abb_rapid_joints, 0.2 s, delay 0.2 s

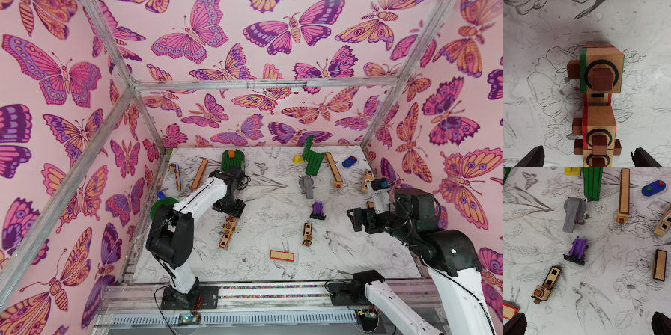R joints 9 43 71 -73 1 0, 188 -280 289, 69 10 -72, 14 -99 0, 94. L joints -26 101 77 -65 -1 -4, 293 165 84, 2 0 -100, -37 -93 -1, 70. Camera -105 73 888, 62 0 -78, -2 -100 -1
T_ROB_R: MoveAbsJ [9.3,43.3,70.6,-72.7,1.1,0.2], vmax, fine, tool0;
T_ROB_R: g_MoveTo 94.4;
T_ROB_L: MoveAbsJ [-25.7,101.4,77.0,-64.7,-1.1,-4.3], vmax, fine, tool0;
T_ROB_L: g_MoveTo 70.1;

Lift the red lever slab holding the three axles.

T_ROB_L: MoveAbsJ [-25.8,102.0,76.8,-65.7,-1.0,-4.4], vmax, fine, tool0;
T_ROB_L: g_MoveTo 69.5;
